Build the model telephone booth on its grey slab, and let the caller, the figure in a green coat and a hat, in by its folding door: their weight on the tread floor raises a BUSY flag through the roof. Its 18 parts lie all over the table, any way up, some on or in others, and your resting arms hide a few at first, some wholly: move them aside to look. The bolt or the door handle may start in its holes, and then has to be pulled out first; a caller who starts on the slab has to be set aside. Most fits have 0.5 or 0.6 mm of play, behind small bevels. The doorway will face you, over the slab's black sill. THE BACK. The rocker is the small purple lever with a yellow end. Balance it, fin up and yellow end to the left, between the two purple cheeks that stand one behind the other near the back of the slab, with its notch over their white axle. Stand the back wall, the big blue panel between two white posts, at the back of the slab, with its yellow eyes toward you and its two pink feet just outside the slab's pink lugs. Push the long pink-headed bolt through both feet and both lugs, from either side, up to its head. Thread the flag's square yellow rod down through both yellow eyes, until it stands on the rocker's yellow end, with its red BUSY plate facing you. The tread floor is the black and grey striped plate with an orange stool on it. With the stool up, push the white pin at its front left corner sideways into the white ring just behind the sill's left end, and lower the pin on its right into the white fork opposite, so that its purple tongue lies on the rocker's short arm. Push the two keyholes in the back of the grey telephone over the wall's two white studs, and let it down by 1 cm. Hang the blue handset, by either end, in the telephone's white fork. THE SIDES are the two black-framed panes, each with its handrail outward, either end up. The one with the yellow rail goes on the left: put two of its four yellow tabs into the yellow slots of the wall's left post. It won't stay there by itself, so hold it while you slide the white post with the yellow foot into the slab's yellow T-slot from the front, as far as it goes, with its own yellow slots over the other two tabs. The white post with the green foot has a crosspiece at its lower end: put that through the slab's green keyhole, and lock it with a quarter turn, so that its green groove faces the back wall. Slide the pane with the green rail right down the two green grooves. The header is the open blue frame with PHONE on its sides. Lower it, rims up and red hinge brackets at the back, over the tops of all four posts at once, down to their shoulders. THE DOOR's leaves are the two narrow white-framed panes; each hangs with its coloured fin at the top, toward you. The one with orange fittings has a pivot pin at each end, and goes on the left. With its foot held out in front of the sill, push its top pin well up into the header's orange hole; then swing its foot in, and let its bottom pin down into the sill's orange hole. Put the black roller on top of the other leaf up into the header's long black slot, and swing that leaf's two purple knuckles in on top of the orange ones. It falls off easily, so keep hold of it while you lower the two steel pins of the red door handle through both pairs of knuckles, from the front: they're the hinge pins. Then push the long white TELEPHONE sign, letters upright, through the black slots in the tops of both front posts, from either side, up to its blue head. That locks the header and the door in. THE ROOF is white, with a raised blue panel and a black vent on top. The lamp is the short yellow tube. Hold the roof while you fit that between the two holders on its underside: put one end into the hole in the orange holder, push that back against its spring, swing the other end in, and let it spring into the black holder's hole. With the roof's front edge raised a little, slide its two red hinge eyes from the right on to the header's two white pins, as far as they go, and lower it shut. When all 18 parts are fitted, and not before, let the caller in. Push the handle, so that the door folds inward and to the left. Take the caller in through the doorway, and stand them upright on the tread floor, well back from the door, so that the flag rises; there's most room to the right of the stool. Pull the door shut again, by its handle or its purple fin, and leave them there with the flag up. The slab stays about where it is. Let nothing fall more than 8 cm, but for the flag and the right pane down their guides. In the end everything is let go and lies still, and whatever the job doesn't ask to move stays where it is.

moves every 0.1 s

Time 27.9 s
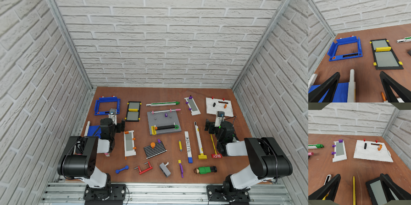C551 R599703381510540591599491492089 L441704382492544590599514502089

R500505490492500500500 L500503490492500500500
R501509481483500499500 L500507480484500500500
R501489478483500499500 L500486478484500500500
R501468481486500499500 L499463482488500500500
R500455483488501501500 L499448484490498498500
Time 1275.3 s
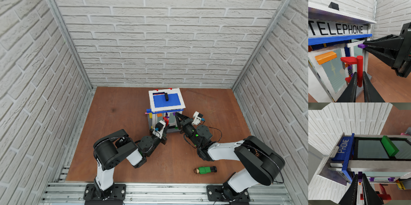C551 R534674372448499585502600502008 L523686363559498581581500441011

L503496496500507499491
L503495496501507499491
L503496498500507499491
L503497499500506500491
L503496500500506500491
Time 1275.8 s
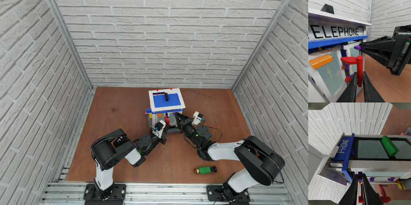C551 R534674372448499585502600502008 L524685362566497575575500434011

L504496500500506500491
L504496501500506500491
L504496502500506500491
L505495502501506499491
L505493503501506499491
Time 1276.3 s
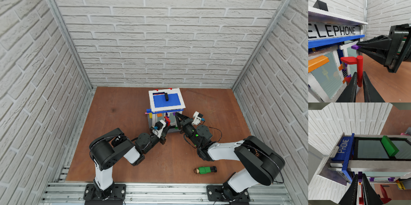C551 R534674372448499585502600502008 L525685361571499570570500429011

L505492503501505498491
L505493504501503498491
L505493505
L504494505
L504495506
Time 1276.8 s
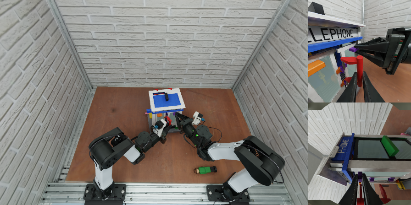C551 R534674372448499585502600502008 L526684361574498568568500426011

L503497506
L503497506
L502498506
L501499505
L501499505
L501499505
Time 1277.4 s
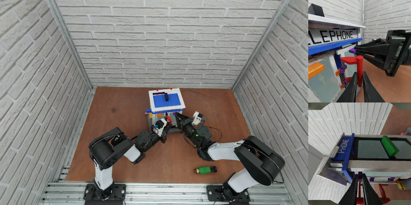C551 R534674372448499585502600502008 L526683362574497568568500426011

L501500504
L500502503
L500504501
L500504501
L500503501
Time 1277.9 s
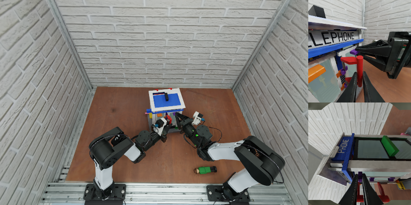C551 R534674372448499585502600502008 L526683363573497568568500427011

L500502500
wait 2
L500501501
hold
L500500502
L500500502
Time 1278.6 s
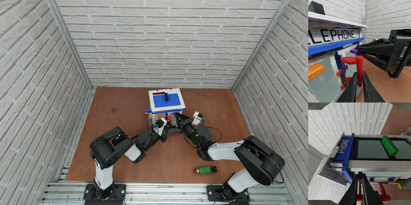C551 R534674372448499585502600502008 L526684363573497568568499427011

L500500502
L500500502
L500499502500501501491
L500499502
L501500502
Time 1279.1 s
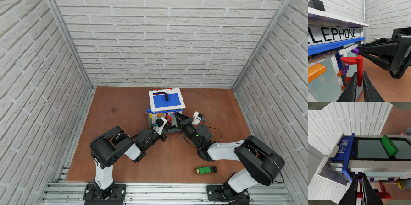C551 R534674372448499585502600502008 L526684364573498568568499427011

hold
L501499501
L500500502
hold
hold
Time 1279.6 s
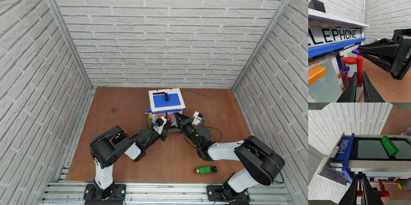C551 R534674372448499585502600502008 L526684365574498568568499426011

hold
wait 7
L500501501
hold
hold
L499500500
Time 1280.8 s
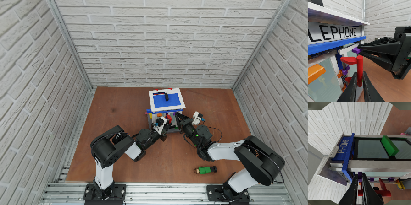C551 R534674372448499585502600502008 L526685365574499568568500426011

L500500500
L500501500
hold
L500501500
hold
L500501499
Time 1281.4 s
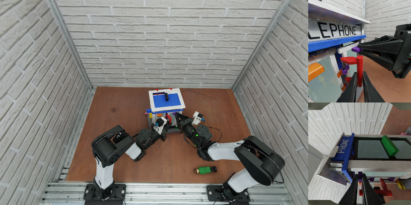C551 R533674372447499585502600502008 L526685365574499568568500426011

L499500499
L499501499
hold
L499502499
L499503499
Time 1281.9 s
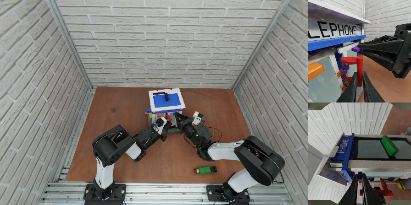C551 R533674372447499585502600502008 L526686365574498568568500426011

L499504499
L499504499
L499505499
L499504499
L499504499
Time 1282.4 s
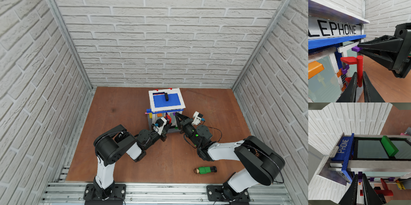C551 R534674372448500585502600501008 L527686365574497567567500426011

L499504499
L499504499
L499504499
L499504499
L499504499
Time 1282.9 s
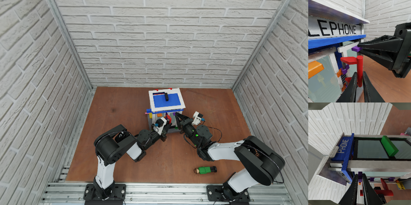C551 R534674372448500585502600501008 L527686365574497567567500426011

L499503499
L499503499
L499503499
L499503499
L499503499
L499503499
L500503499
L500503500
L500503500
L500503500
L500502500
L500502500
L500502500
L500502500
L500502500
L500502500
L500502500
L500502500
L500502500
L500502500
R500498500 L500502500
R500498501
R500497501
R500496500
R500495501
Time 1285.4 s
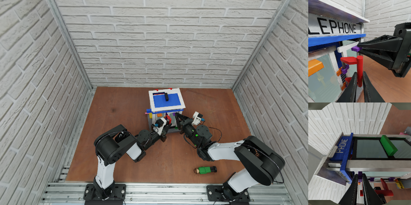C551 R533674372447500585502600501009 L526686365574497567567500426011

R500494500
R500493500
R500493500
R500492500
R500492500
R500492500
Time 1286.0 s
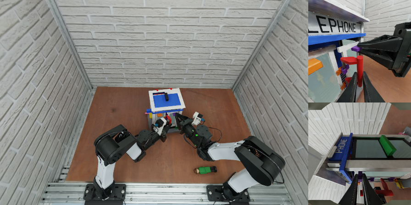C551 R534675372447501585502600500009 L527687365574498567567499426011

R499492500
R499492501
R499492501
R499492501
R499493501
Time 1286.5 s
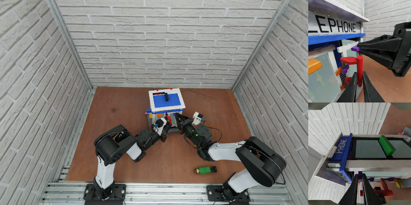C551 R534675372447502585503600499009 L527687365575498567567499425011

R499493501
R499493501
R499493501
R499494501
R500495501
R500496500 L500502500
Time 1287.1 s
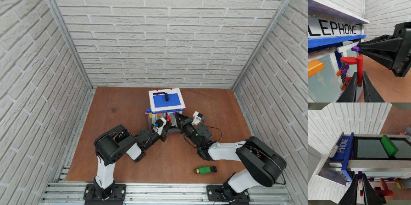C551 R533674372447501585503600501009 L526686365574497567567500426011

R500496500 L500502499
R500497500 L501503499
R500497500 L500503499
R500497500 L501503499
R501497501 L500502499
R501497501 L500502499
R501497500
R500498500
R500498500
R501498500
R501498501
R501498501
R500498500
R500498500
R500498500
R501498501
R501498501 L500501500499501499491
R500498500
R500498500
R500498500
R501498500 L500501501498500498491
R500498500 L500501501498500498491
L500501501497500498491
L500501501497500498491
R501498501 L500501500497500498491
R501498501
L500497501
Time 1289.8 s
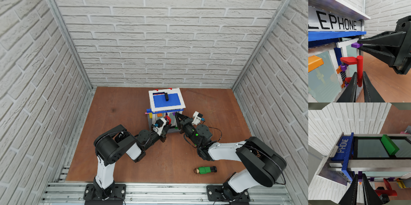C551 R533674372447501585501600500009 L526688365574499567567499426011

L501495501500500497491
L501494501
L501495501
L501495501
L501495501
L500495501
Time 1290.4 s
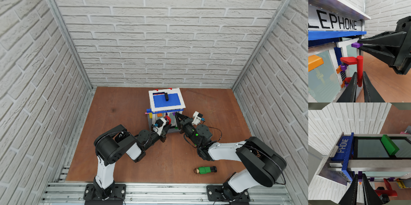C551 R533674372447501585501600500009 L526688365574499567567498426011

L500495501
L500495501
L500495501
L500495501
L500495501
L500495501
L500495501
L500495501
L500495501
L500495501
L500496501
L500496501
L500496500
L500496500
L501496500
L501496500
L501496500
L500496500
L500496500
L500496500
L500496500
L500496500
L500496500
L500496500
L500497500503500499491
L500497501
L500497501
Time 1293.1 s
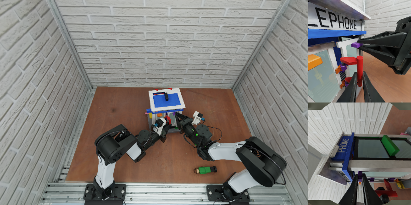C551 R533674372447501585503600501008 L526688365575499567567496425011

L500497501
L500497500
L500497500
hold
hold
